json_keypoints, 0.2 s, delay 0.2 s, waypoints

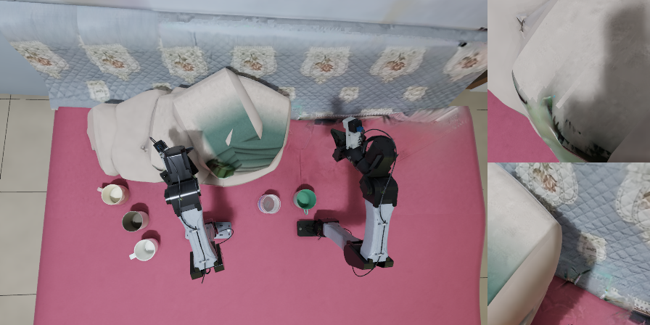R 348 -174 387, 77 39 -50, 44 -90 -2, 0. L 245 350 320, 40 30 -86, 59 -81 0, 0. Camera 117 200 1220, 15 -9 -98, -1 -100 9
{"right": {"points": [254.8, -221.0, 447.1, 343.4, -165.2, 387.6, 352.1, -183.2, 387.2]}, "left": {"points": [196.4, 314.3, 423.7, 250.8, 342.1, 319.9, 239.0, 358.2, 320.0]}}

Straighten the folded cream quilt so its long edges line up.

{"right": {"points": [254.2, -220.1, 447.1, 343.3, -164.4, 388.3, 352.0, -182.4, 387.9]}, "left": {"points": [196.5, 303.0, 432.5, 257.1, 333.3, 332.9, 245.5, 349.7, 332.9]}}
